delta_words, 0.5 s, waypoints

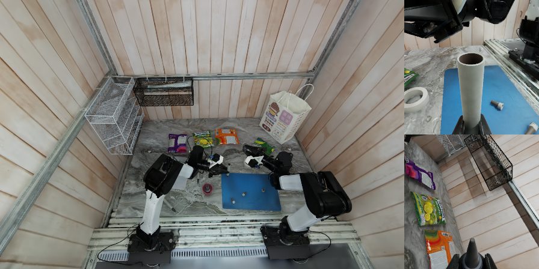R 213 702 493, -77 -3 64, 34 -87 36, 24. L 116 790 413, 97 9 -23, -23 -1 -97, 13. Camera 905, -1 76 64, 100 2 0

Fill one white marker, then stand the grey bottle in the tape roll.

R right 24 down 35 near 2 tipnear 21 cw 10 tipleft 13 close 24 L right 0 tipaway 0 close 13
